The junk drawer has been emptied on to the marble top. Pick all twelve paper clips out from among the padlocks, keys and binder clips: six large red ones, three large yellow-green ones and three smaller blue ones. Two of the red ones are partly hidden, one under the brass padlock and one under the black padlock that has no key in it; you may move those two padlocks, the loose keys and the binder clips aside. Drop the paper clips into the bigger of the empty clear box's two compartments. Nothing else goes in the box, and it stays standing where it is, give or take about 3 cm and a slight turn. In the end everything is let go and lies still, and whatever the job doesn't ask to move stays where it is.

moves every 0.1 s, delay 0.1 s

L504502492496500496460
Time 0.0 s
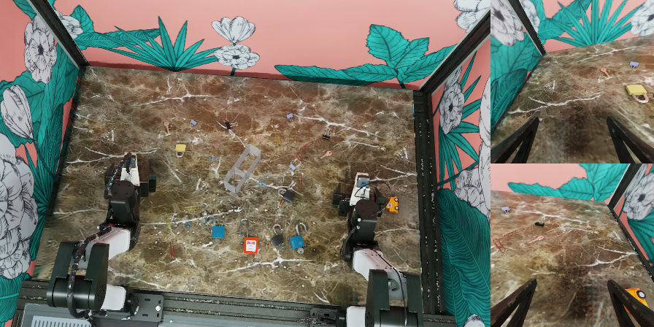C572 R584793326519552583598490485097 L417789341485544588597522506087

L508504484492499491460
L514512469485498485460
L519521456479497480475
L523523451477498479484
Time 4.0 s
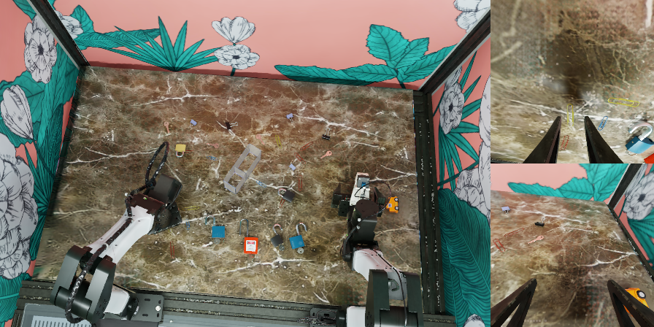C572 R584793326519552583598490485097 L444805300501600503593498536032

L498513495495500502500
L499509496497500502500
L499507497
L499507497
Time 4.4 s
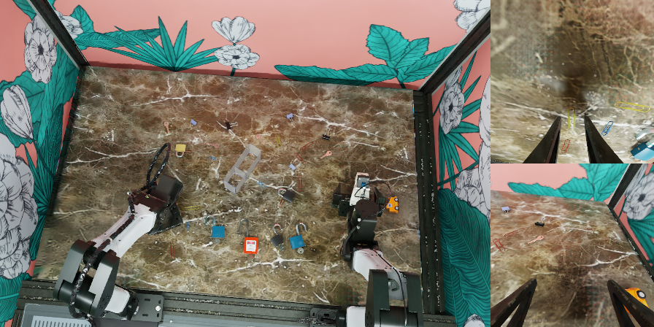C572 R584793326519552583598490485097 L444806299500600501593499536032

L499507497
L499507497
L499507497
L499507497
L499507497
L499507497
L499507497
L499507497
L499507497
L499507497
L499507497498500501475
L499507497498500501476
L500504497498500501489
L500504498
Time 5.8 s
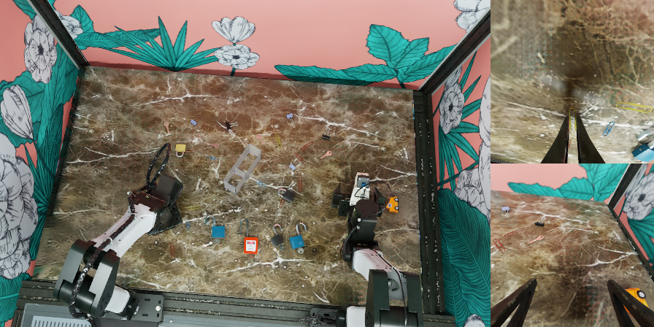C572 R584793326519552583598490485097 L443806299500600500593500536009

L500504498
L500504498
L503487500504506498500
L507470503511511496500
L523439520521522492500
L538415536528530491500
L551420546525534493500
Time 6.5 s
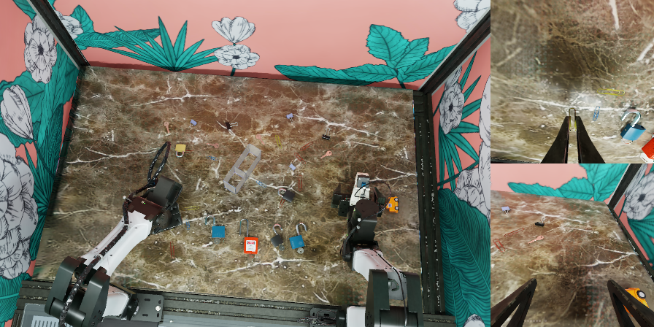C572 R584793326519552583598490485097 L449792303507598516597490521009

L557434548519534497500
L558453545514533502500
L559463545511532504500
L562467547512530504500
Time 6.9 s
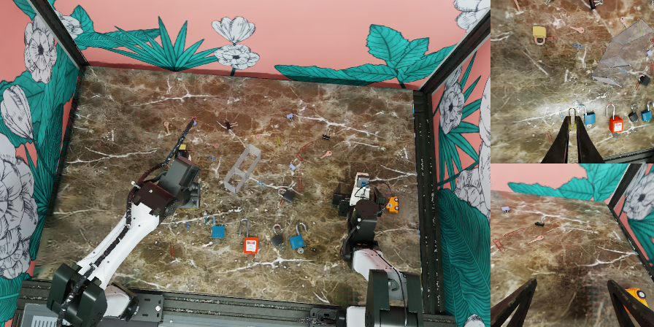C572 R584793326519552583598490485097 L469774320518594529598485486009

L564466550513529503500
L564475550513527503500
L563483549513524503500
L557492545511520502500
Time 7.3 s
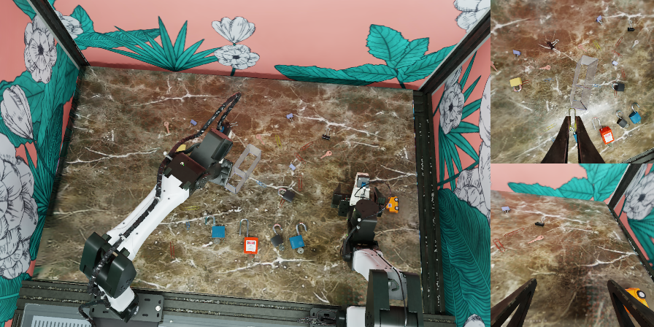C572 R584793326519552583598490485097 L490767337525591534591490460009

L552495543511516501500
L531515525505511503500
L513533509499507506500
L502528500497505505500
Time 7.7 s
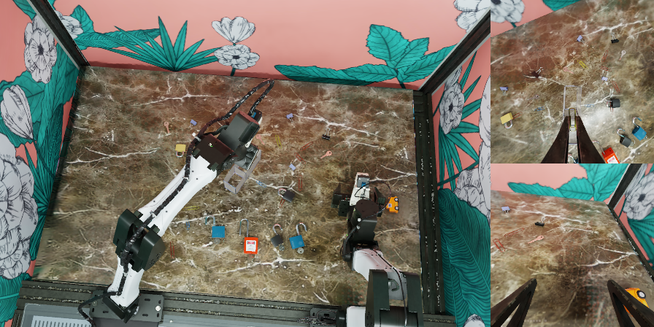C572 R584793326519552583598490485097 L502774345526591533585495448009

L501515501499503503500
L502502503502502501500
L503496505503502500500
L503496504503502500500
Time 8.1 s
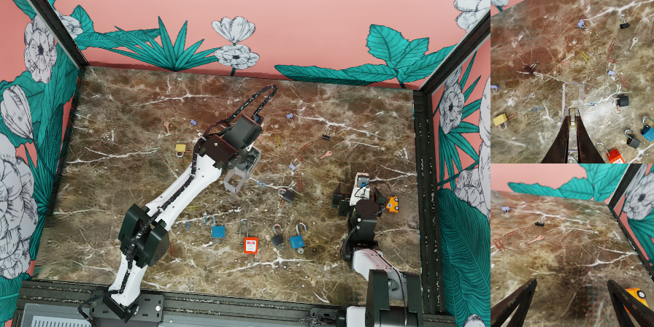C572 R584793326519552583598490485097 L502777345524592530585495448009

L503496504503502499500
L503496504503501499500
L503496504
L503496504
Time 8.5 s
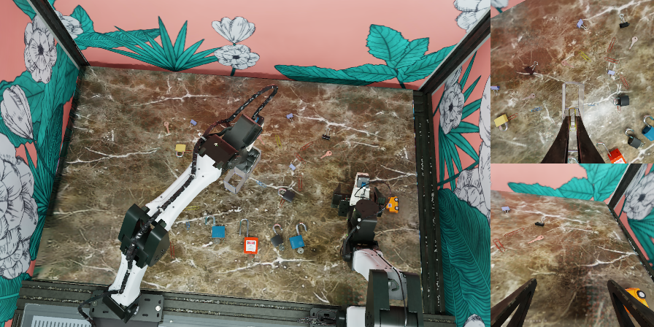C572 R584793326519552583598490485097 L502777345524592531584496446009

L502497503
L502497503
L501498502
L500498501
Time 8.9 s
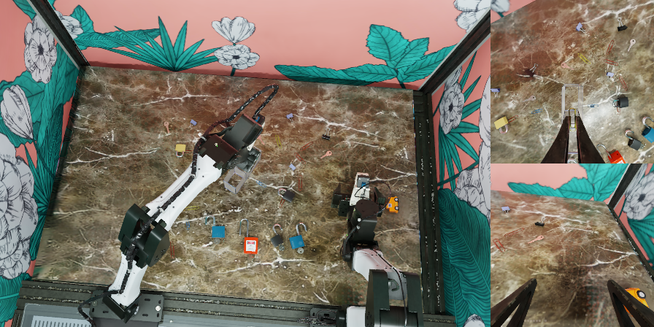C572 R584793326519552583598490485097 L502776346525591532584496446009

hold
hold
hold
L499499500500500500523
L500499500500500500523
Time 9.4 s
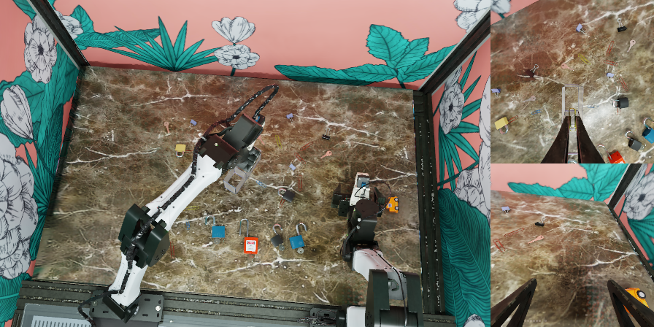C572 R584793326519552583598490485097 L502776346525591532584496446025

L500499500500500500514
hold
hold
hold
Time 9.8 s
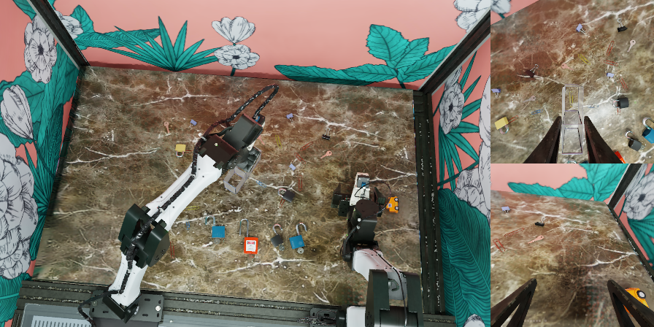C572 R584793326519552583598490485097 L502776346525591532584496446031

L499479499503496494500
L498458499507491488500
L483456482504484486500
L469457466501479485500
L455476450496477487500
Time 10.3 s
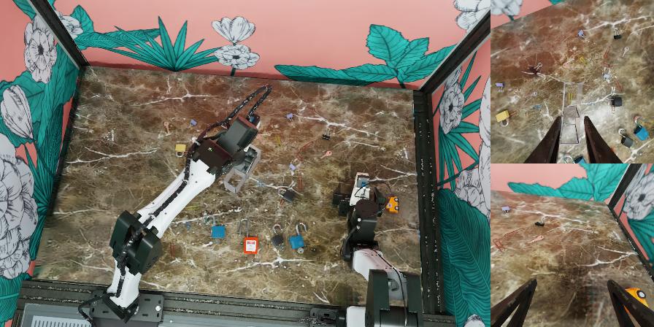C572 R584793326519552583598490485097 L498769340528589537589490455031

L449494444493477490500
L446512442491477492500
L446520443490477493500
L447525444491477493500
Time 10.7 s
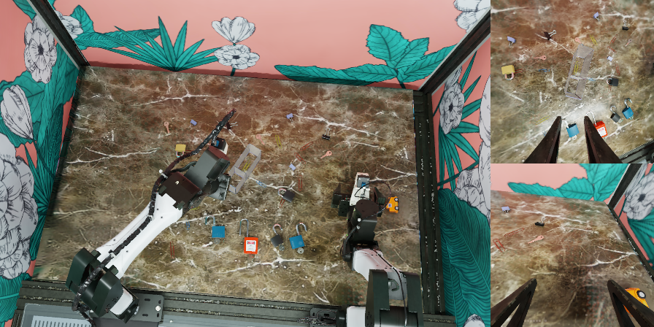C572 R584793326519552583598490485097 L480770318526590534595482475031

L448528445492476492500
L448534446492477493500
L448540446492477494500
L456544454490481498500
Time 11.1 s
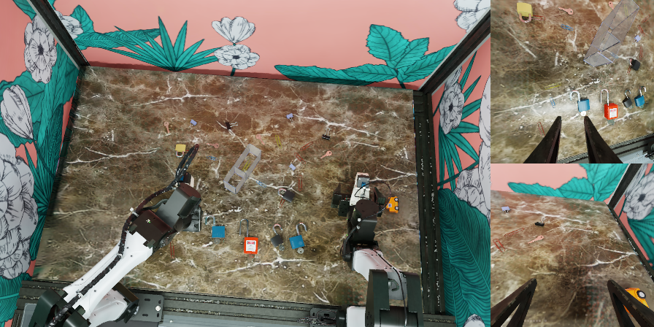C572 R584793326519552583598490485097 L462781298523592532597477496031

L464546462489484501500
L473544472485489507500
L477543474481492511500
L485528483485494509500
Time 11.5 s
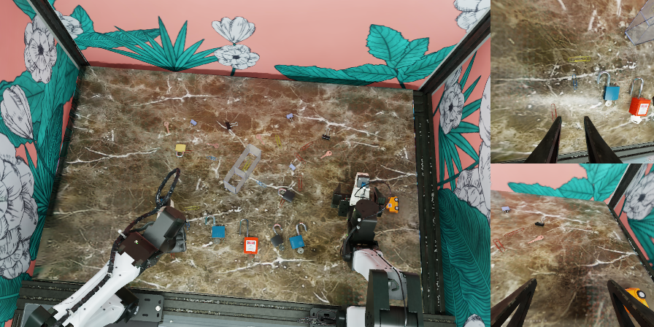C572 R584793326519552583598490485097 L453795287514597520598483510031

L488519486489496506500
L490509490494496503500
L491507490495497503500
L491507490495497503500
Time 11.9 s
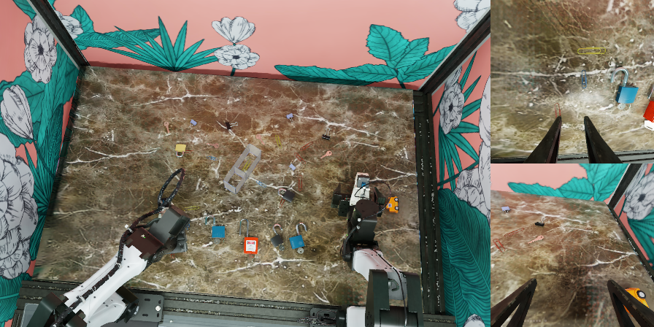C572 R584793326519552583598490485097 L453796286512598518598485512031

L491507490495497503500
L492507491495498502500
L493505493496498502500
L497503496
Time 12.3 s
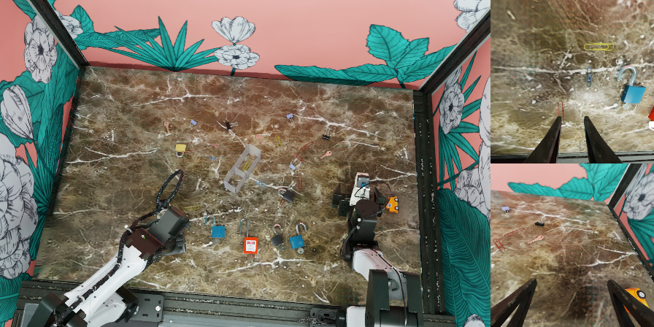C572 R584793326519552583598490485097 L451798285510598515598488514031

L500501498
hold
hold
hold
